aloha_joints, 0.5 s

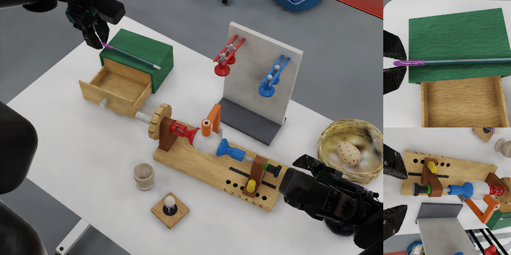R joints -44 -64 59 -88 -5 -15 38, 524 -218 141, 39 63 -67, 81 11 57, 43. L joints -85 43 -106 -49 13 10 -55, 617 421 93, 22 1 -98, -97 -8 -22, 10. Camera 18 -325 967, 47 34 -81, 59 -81 0
[-1.492, 0.745, -1.855, -0.862, 0.233, 0.174, -0.953, 0.10, -0.771, -1.117, 1.023, -1.539, -0.087, -0.264, 0.668, 0.46]

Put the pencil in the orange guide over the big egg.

[-1.561, 0.810, -1.859, -0.990, 0.222, 0.234, -0.984, 0.00, -0.771, -1.117, 1.023, -1.539, -0.087, -0.264, 0.668, 0.46]
